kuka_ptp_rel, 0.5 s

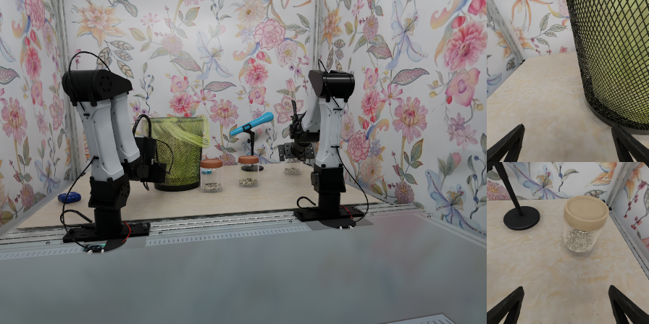R joints -5 87 35 23 3 -2, 414 -350 103, 86 -13 -49, -12 -99 5, 95. L joints -28 80 4 62 -34 1, 307 245 93, 97 11 -21, 7 -98 -17, 95. Camera -796 123 331, 96 -20 -19, -21 -98 0

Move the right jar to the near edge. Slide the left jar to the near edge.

R: PTP_REL {A1 -0.96, A2 3.02, A3 11.26, A4 -13.78, A5 -0.54, A6 0.38}
L: PTP_REL {A1 -16.18, A2 -1.03, A3 1.18, A4 -7.94, A5 -11.51, A6 -8.64}
